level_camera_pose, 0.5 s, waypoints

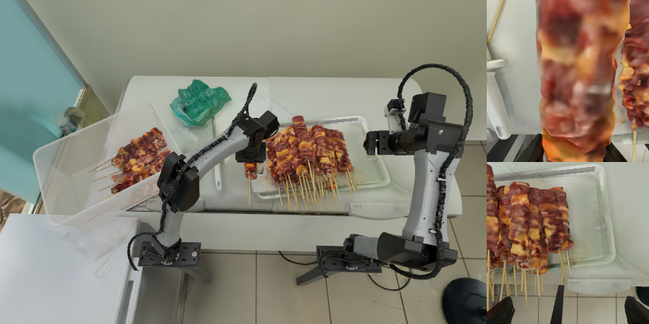R 395 667 412, 2 88 47, 100 -2 0, 93. L 13 847 466, 0 99 16, 100 0 -2, 48. Camera 973, -1 88 47, 100 2 0
R599667353502588547600498500093 L503712366500599516600500498048

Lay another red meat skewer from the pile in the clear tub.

L469680375508596529597500476043
